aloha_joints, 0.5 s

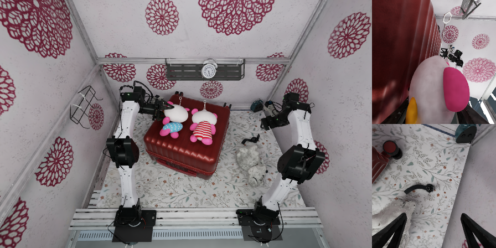R joints -19 111 113 -70 -7 -33, 425 -425 211, 40 -1 -92, 25 -96 12, 92. L joints -1 129 137 -83 72 -21, 442 133 299, 5 -95 -30, 11 -29 95, 64. Camera -125 59 894, 63 -1 -77, -1 -100 0
[-0.016, 2.249, 2.386, -1.456, 1.260, -0.369, 0.69, -0.323, 1.945, 1.971, -1.225, -0.116, -0.578, 1.00]

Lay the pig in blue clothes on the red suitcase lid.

[-0.015, 2.250, 2.401, -1.471, 1.254, -0.362, 0.91, -0.323, 1.945, 1.971, -1.225, -0.116, -0.578, 1.00]
